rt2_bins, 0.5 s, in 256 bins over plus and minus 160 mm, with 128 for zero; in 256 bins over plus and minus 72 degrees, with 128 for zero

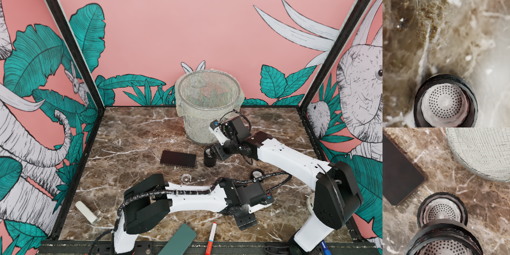R 358 -45 156, 47 35 -81, 60 -80 0, 52. L 123 -138 73, 10 -40 -91, -96 -26 1, 70. Camera -141 64 890, 64 0 -77, 1 -100 0

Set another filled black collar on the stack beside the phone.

0 139 139 120 130 124 128 224 131 120 112 128 128 128 55
